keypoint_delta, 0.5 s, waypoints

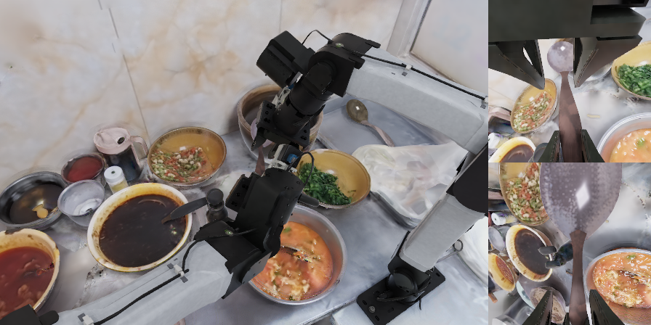R 39 475 469, -43 90 10, 89 44 -12, 37. L 28 496 407, 3 38 93, 87 44 -21, 21. Camera 710, 0 74 67, 100 0 0

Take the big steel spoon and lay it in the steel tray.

R498515499500501497509502498 L500500500482491504519510495
